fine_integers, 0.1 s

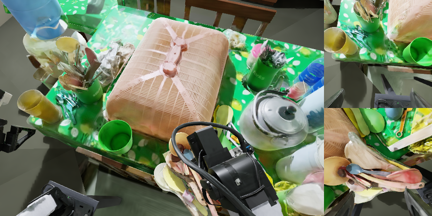R 265 -130 232, 24 -10 -96, -56 -83 -5, 72. L 177 427 310, 53 0 -85, 3 -100 1, 92. Camera 153 -18 768, 43 16 -89, 34 -94 0
26534,-13024,23248,29475,-9173,4103,7202,17661,42709,31007,30164,447,8608,9180

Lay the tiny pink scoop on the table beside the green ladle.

26756,-9074,21884,28446,-13071,3523,6858,17787,42341,31445,29949,14,9149,9180
